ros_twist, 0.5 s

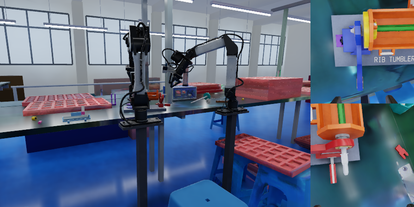R 302 -35 174, 39 39 -83, 90 -37 25, 80. L 303 234 211, 26 -10 -96, -30 -95 2, 42. Camera -882 649 288, 89 -42 -18, -43 -90 0

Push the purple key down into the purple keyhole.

right_twist: {linear: {x: 0.032, y: -0.117, z: -0.006}, angular: {x: -0.11, y: 0.07, z: -0.27}}
right_gripper: {position: 0.081}
left_twist: {linear: {x: 0.055, y: -0.011, z: 0.117}, angular: {x: -0.12, y: -0.20, z: -0.04}}
left_gripper: {position: 0.044}
